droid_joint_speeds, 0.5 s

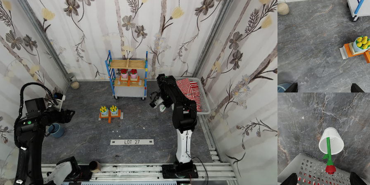R joints 9 121 109 -77 10 -108, 413 -262 111, 4 -18 -98, 89 46 -5, 65. L joints 21 55 63 -57 22 21, 262 337 251, 69 -14 -71, -18 -98 1, 70. Camera -123 -67 891, 63 0 -77, -1 -100 0

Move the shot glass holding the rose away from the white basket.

[0.00, -0.04, 0.04, -0.04, -0.01, 0.00, 0.30, 0.00, 0.00, 0.00, 0.00, 0.00, 0.00, 0.26]
